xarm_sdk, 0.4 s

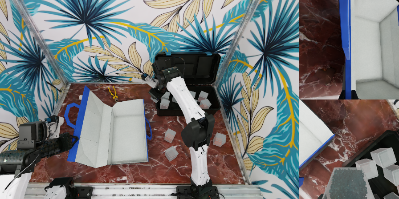R 450 -110 227, 37 19 -91, 76 -62 19, 50. L 177 248 245, 60 -34 -73, 7 -88 47, 5. Camera -111 -66 884, 62 -1 -78, 0 -100 1
right.set_servo_cartesian([450.3, -109.7, 227.0, 168.5, -22.0, 55.0])
right.set_gripper_position(463)
left.set_servo_cartesian([176.7, 247.7, 245.1, 147.3, -30.1, 22.2])
left.set_gripper_position(43)

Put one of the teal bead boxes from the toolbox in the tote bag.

right.set_servo_cartesian([435.9, -56.0, 239.6, 163.9, -22.8, 70.9])
right.set_gripper_position(359)
left.set_servo_cartesian([176.7, 247.9, 245.1, 147.3, -30.1, 22.3])
left.set_gripper_position(0)
